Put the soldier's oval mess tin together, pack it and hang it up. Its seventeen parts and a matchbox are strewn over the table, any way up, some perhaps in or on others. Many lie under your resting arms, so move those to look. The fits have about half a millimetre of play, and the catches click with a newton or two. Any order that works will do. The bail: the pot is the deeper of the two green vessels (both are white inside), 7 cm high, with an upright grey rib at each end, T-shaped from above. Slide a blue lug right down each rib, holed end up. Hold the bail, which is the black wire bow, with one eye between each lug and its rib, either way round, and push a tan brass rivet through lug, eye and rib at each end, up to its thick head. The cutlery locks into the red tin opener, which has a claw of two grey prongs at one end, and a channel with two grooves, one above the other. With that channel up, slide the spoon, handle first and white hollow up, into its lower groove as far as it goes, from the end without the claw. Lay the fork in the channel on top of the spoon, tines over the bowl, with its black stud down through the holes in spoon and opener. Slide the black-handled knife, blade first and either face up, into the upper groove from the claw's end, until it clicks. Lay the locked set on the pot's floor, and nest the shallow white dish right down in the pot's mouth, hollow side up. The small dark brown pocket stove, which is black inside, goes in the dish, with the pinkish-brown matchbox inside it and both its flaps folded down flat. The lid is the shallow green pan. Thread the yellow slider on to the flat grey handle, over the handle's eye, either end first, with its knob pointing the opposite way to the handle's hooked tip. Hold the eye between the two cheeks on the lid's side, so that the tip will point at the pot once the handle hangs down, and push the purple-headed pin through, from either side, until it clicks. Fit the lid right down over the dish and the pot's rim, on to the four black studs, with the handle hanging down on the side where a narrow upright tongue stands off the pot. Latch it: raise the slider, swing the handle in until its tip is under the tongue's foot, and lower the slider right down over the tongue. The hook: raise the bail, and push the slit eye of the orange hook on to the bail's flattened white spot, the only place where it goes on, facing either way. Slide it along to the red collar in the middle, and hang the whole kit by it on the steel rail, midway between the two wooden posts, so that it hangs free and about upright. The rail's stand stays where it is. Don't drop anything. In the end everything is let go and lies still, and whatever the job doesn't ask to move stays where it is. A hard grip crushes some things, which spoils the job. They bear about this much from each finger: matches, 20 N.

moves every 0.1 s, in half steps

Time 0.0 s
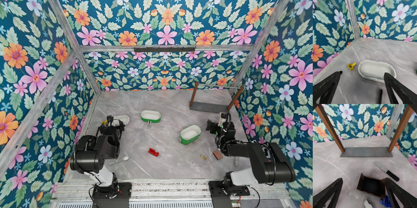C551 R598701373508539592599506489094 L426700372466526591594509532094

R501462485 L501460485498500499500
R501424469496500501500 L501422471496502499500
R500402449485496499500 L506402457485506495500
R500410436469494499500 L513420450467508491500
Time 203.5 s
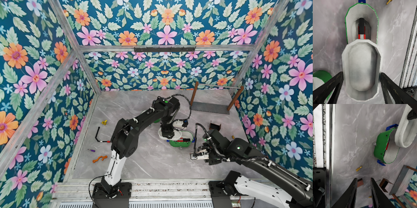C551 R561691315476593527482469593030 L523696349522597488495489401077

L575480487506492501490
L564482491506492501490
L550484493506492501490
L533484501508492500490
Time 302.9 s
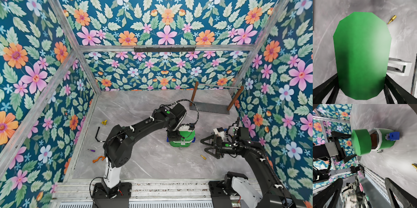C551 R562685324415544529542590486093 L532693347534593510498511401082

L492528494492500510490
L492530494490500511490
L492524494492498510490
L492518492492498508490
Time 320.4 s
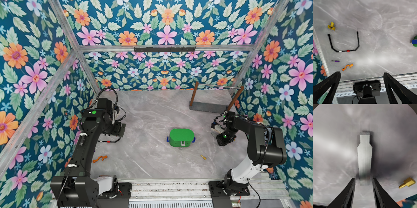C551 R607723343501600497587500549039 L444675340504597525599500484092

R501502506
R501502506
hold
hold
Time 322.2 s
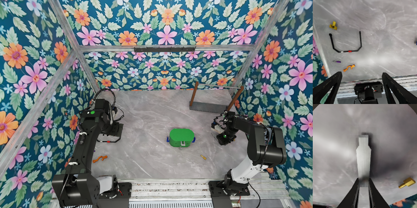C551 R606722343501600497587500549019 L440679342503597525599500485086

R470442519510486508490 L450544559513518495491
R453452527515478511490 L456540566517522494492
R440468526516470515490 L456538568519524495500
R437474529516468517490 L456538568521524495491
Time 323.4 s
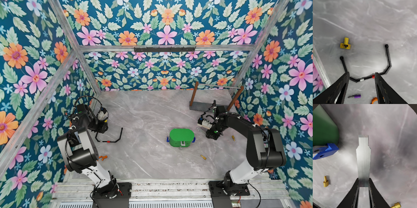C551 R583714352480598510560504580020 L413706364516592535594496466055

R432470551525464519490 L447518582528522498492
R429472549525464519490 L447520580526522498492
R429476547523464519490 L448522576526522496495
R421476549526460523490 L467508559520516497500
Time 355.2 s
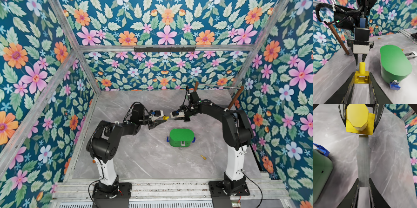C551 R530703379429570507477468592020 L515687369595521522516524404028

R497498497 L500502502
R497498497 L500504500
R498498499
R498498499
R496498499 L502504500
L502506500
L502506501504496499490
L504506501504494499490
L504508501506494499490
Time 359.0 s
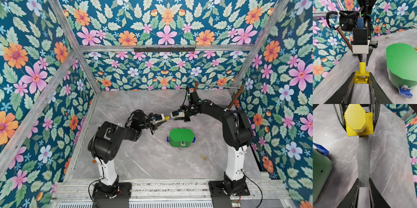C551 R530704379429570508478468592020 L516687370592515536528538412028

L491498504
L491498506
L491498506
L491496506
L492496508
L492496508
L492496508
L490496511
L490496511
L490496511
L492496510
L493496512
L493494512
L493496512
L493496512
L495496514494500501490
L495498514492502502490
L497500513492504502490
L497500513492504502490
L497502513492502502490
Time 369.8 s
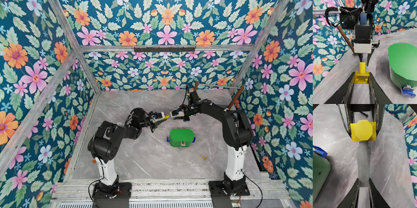C551 R529702380428569508478466592019 L516687372592517536528536411028

R503504495 L511504493492508500490
R503504497 L511506493492508500490
R501502498 L515506492494508499490
L516506490494508499490
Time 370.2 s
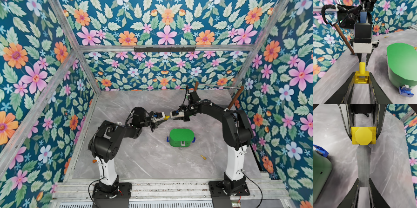C551 R529703379428569507477467592019 L516688372593519533525534409028

L517506492496508499490
L517506492494508499490
L519508494496508499490
L521510493496506499490
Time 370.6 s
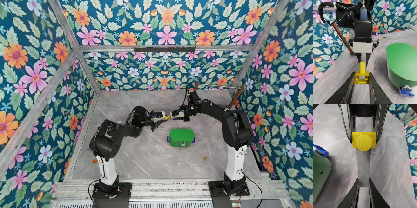C551 R529703379428569507477467592019 L517689372593519531524533408028

L523512495
L524512496
L526512496
L524512496
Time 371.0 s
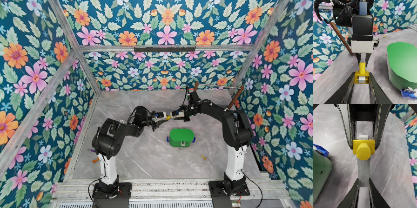C551 R529703379429570507477467592019 L519691373594519530522532408028

L524512496
L524512498
L525514500
L527514500
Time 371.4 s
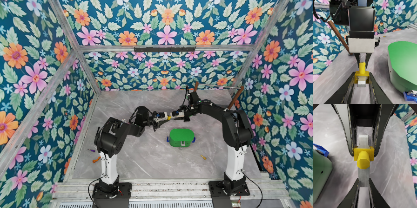C551 R529703379429570507477467592019 L521692374594519529522533408028

L522510497
L517506494
L513502493
L513502493
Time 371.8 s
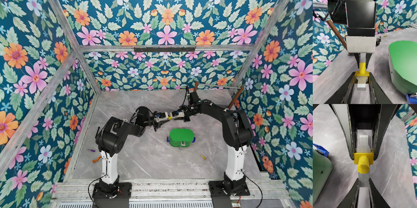C551 R529703379429570507477467592019 L522693374594519529522533408028

L513502493
L512502491
L510500491
L508500490
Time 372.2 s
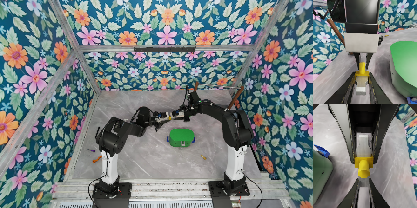C551 R529703379428569507477467592019 L522693375593520531524532408028

R501502504 L506500490
R503504503 L504500491
R503504503 L504500491
R501504504 L504500491
R503504503 L504500491
R503502503 L502498491
R501502504 L501500494
R501502504 L501500494
R501502504 L501500494
R503502503 L501500494
R503504503 L501500496
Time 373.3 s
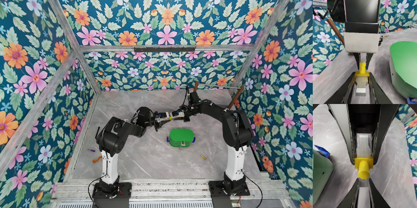C551 R529703379428569506477467592019 L523693375593519531524532408028

R502504501 L501500496
R503504503 L501500496
R503504503
R500504502
R500504502
R501502504
R501502504 L500500498500502500514
R501502504 L500500498500502500511
R501502504 L501500498500502500510
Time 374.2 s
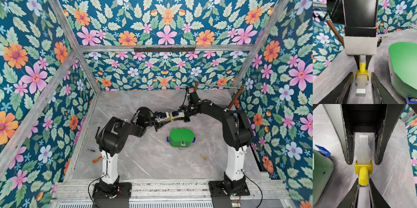C551 R529703378429570506477468592020 L523693374594519529522532408038

hold
L498504500
L499504502
L499504502
L498504500
L499504502
L499504502
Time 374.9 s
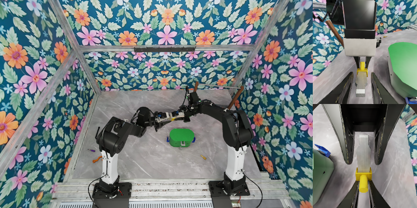C551 R529703378429570506477468592020 L523693374594518529522532408038

hold
hold
hold
hold
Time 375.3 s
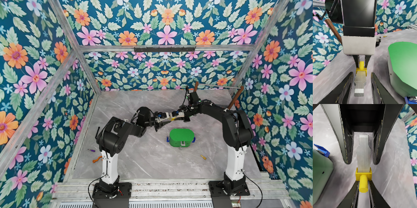C551 R529703379429570507477467592020 L523693374594519529522531408038

hold
hold
L472494494500498500500
L444490488
L419492478494484499500
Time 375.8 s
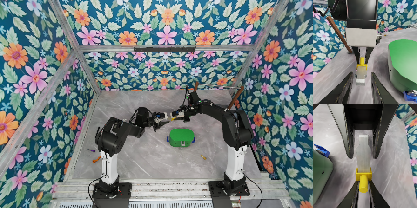C551 R529703379429570507477467592020 L518695374593521531525530408038

L409488470490474494500
L442486472492480494500
L450486481492472492500
L446488488489462490500
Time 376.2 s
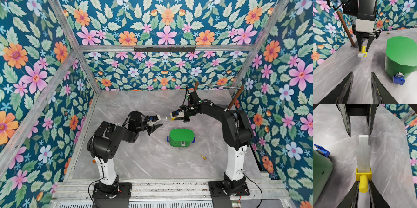C551 R529703379429570507477467592020 L508696369588523541536524410038

L428494482483452490500
L423490485483448488500
L420488490484446485500
L420490490482444486500
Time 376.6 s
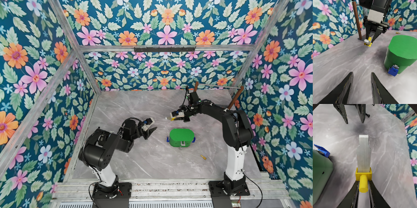C551 R529703379428570507477467592020 L499698364579526556554515417038

L420494490482444486500
L420496490482444486500
L417500489480442486500
L415506487478442487500
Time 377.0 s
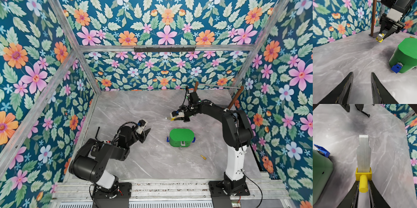C551 R529703379428570507477468592020 L486698361561529573576504435038

L412510484476442487500
L411518480475442489500
L411526478471442490495
L408532474469442491495
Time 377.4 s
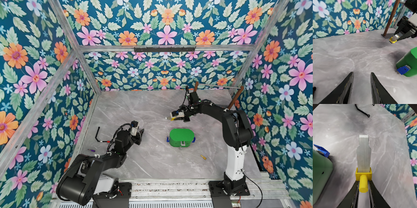C551 R529703379428570507477467592020 L475697358542533584590495457035

L407536472469440489500
L406542466467440489500
L407546464465442490500
L405546463465442490500
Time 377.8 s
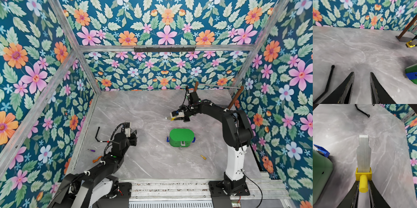C551 R529703379428570507477467592020 L463698354521542588598487483034

L407548460465442492500
L408548460465442492500
L411542461467442491500
L411534463469442491500
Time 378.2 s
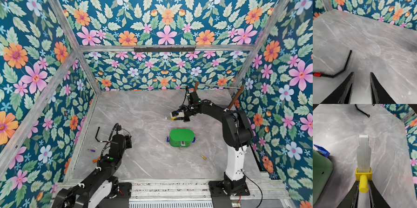C551 R529703379428570507477467592020 L450704349500555583598483511034

L412522467473442490500
L414516467475442489500
L416516464475442491500
L418516464475444491500
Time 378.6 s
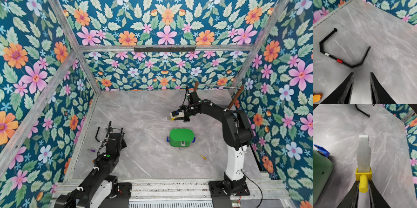C551 R529703379428570507477467592020 L438707344481566573590482539034

L418516464477444491495
L419520461475444491495
L421520461476444493500
L423516460476446493500
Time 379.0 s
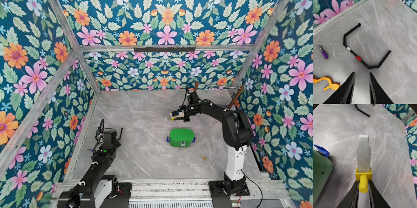C551 R529703379428570507477467592020 L426710340466575557576486564030

L423514460478446493500
L423512460478446493500
L448508471485462495500
L452508472485464497500
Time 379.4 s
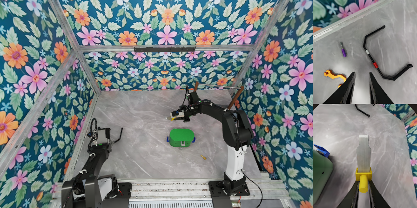C551 R529703379428570507477467592020 L416712335458582539558491581030

L457506473487466497500
L450506473485464497500
L464502478490474500500
L471502480492478500500
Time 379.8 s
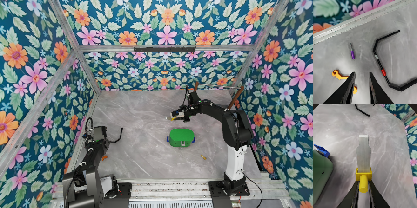C551 R529703379428570507477467592020 L411713333455585529547495588030

L473502482492480500500
L471502482492478500500
L472502484492480500500
L476502483492480502500
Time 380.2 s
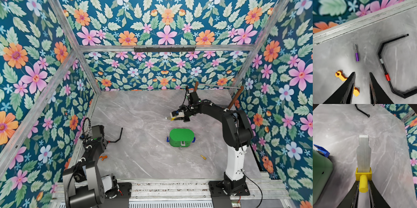C551 R529703379428570507477467592020 L408714331455586523540497592030

L476500483492482502500
L476500483492482502500
L478498485492484502500
L484498485494488501500
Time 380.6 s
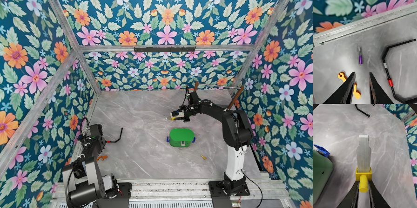C551 R529703379428570507477467592020 L405714331454587518535499594030

L491498488494492501500
L491498488497492503500
L491498490497492503500
L491498490497492503500
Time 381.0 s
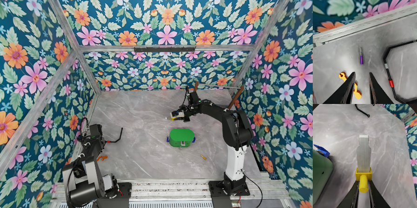C551 R529703379428570507477467592020 L405714330454587517533500594030

L494498491497494503500
L494500493
L497500497
hold
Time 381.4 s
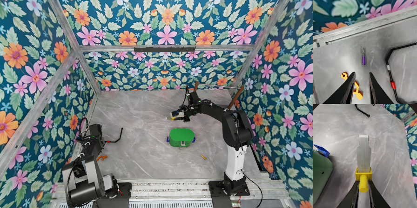C551 R529703379428570507477467592020 L404714329452587514531502595030

hold
hold
hold
L495514503500498500500
L489524505500496500500
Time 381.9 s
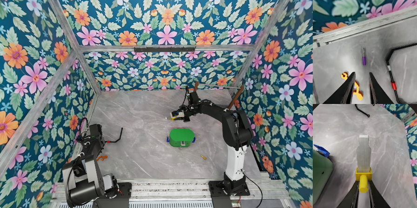C551 R529703379428570507477467592020 L404715329452587513531503595030

L487526505
L485524508
L487520507504498501500
L491524504
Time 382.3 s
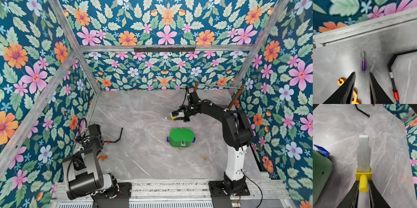C551 R529703379428570507477467592020 L401718330452587512528502596030

L496522501
L496524499
L497524497
L497528497
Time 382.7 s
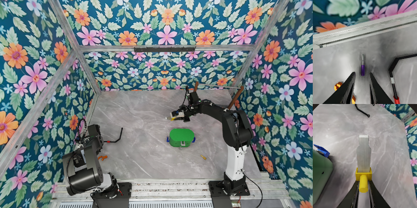C551 R529703379428570507477467592020 L399720331451586512526501596030

L501524496
L503518497
L505514495
L507512494
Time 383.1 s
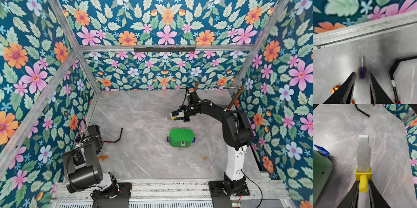C551 R529703379428570507477467592020 L399721331451586513526501596030

L508514492
L508514492
L509512494
L506506499
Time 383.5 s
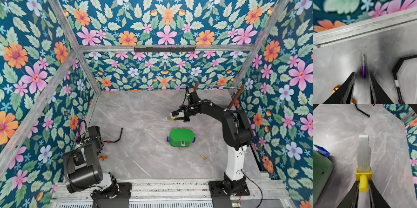C551 R529703379428570507477467592020 L399722330451587512528502596030

L504504501
hold
hold
L502502500500500500471
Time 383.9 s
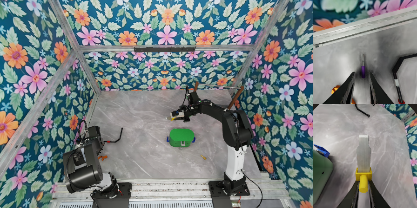C551 R529703379428570507477467592020 L400722330452587513528501596021

L500500500500500500471
L500500500500500500488
L500500498500500500494
L500500498500500500494
L500500498500500500494
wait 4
R503462479499514504490 L508472500500504500494
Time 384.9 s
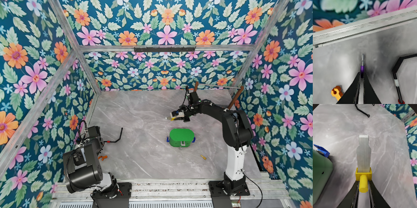C551 R529703379428569507477468592020 L400722330452587513529501596007

R507422459496530509490 L515442501500508498494
R509410440497544513490 L538440504499524496494
R505400441503552514490 L554446512501538496494
R503428450506558515490 L571466512499550494494
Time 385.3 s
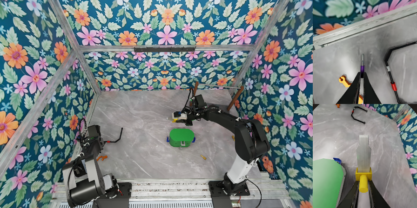C551 R530692368427566517496470595019 L404715331455587519539500592007

R505462458501560514490 L578480507496554493494
R510482463499564515490 L578490500494556491494
R511482467501566514490 L580492500494556491494
R511472469504566518490 L581490502496556493494
